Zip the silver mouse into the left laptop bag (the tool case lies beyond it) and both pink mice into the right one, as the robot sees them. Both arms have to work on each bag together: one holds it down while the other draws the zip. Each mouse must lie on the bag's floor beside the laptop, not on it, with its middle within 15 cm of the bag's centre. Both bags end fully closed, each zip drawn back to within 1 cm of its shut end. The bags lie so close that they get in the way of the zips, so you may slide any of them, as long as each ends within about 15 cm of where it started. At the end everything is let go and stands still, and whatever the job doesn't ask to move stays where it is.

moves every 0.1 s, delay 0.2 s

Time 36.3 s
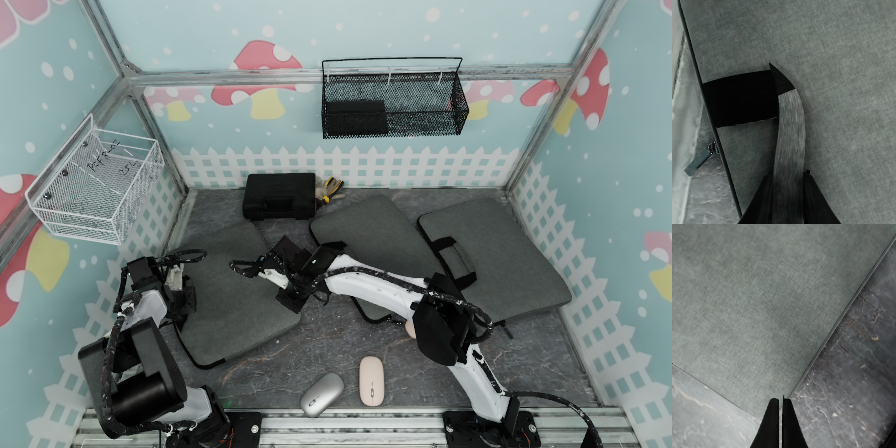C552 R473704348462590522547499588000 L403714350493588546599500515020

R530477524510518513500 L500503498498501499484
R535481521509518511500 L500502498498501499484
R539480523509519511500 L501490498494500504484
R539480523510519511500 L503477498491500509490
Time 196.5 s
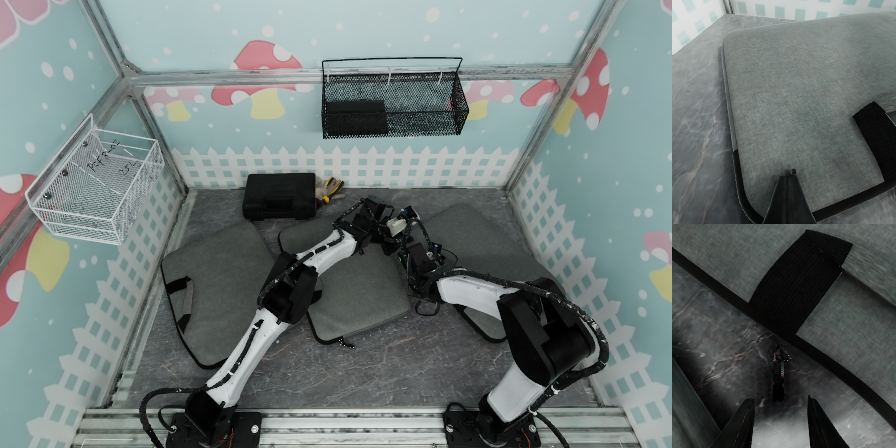C552 R563721364518586548594499466035 L559714400584550521524499403000

R502503506503503499500 L491551493490496509500
R502503506502503499500 L490554492489496510500
R503504506502503499500 L490557492489496510500
R503503507502503499500 L489559491488496511500
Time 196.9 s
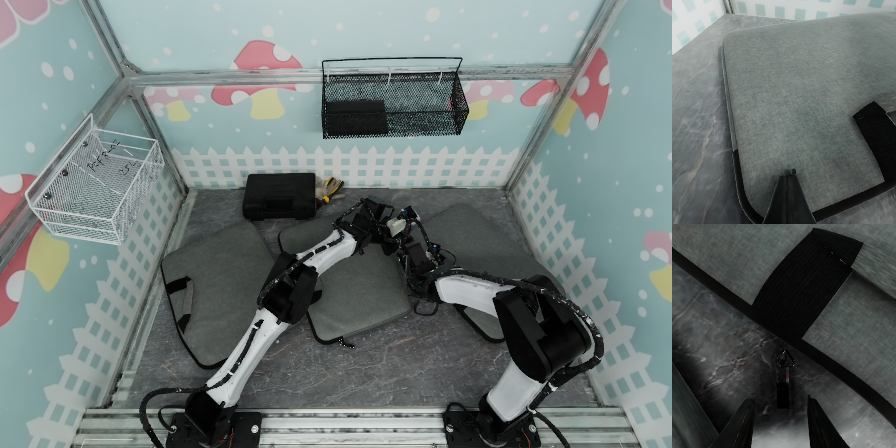C552 R563722365518586548594500466035 L559714400584550521524499403000

R502501507503502500500 L489559491488496511500
R501499506503502500500 L489559491488496511500
R502498505503502500500 L488559490488496511500
R502499504502502500500 L488559490488496511500
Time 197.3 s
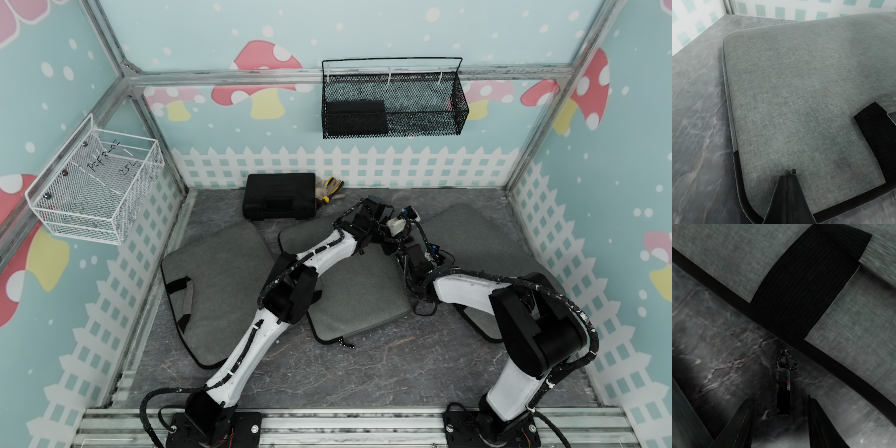C552 R563723365518586548594499466035 L559714400584550521524499403000

R502499504502502500500 L488559490488496511500
R503499504 L488559490488496511500
R503500503 L489557489488496510500
R502500502 L489557489488496510500
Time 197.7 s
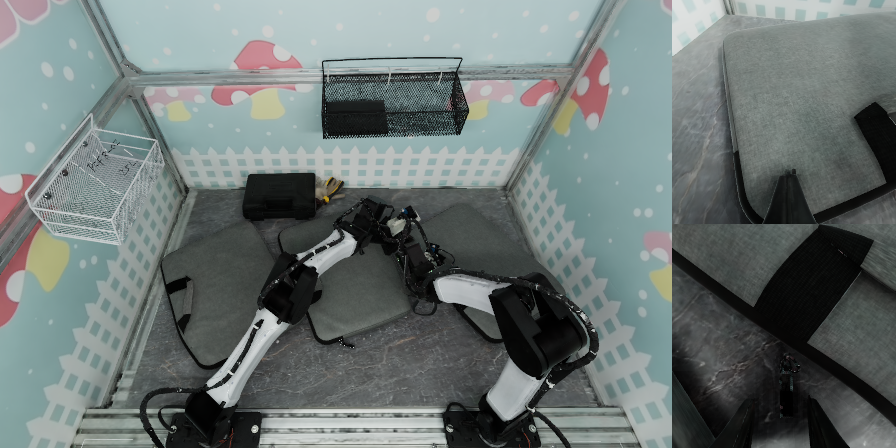C552 R563723366518585549594500466035 L559714400584550521524499403000

L489557489488496510500
L488558489488496511500
L488557489488497511500
R500500500500501500476 L488557489488497511500
